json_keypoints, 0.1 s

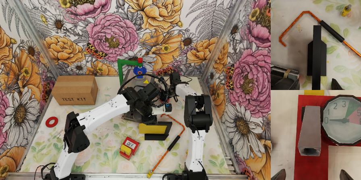R 517 -237 51, 43 25 -87, 52 -85 1, 74. L 255 -144 190, 1 -49 -87, -100 1 -2, 45. Camera -124 -52 883, 64 1 -77, 1 -100 -1
{"right": {"points": [465.9, -266.7, 155.5, 492.9, -196.7, 50.7, 541.7, -276.7, 51.8]}, "left": {"points": [253.4, -84.8, 294.8, 222.3, -143.7, 189.8, 287.6, -144.1, 190.9]}}

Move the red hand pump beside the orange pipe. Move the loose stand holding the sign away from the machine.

{"right": {"points": [472.0, -261.7, 142.4, 499.0, -191.6, 37.7, 547.9, -271.5, 38.8]}, "left": {"points": [257.1, -96.1, 273.0, 223.3, -153.6, 167.9, 289.5, -154.6, 167.9]}}
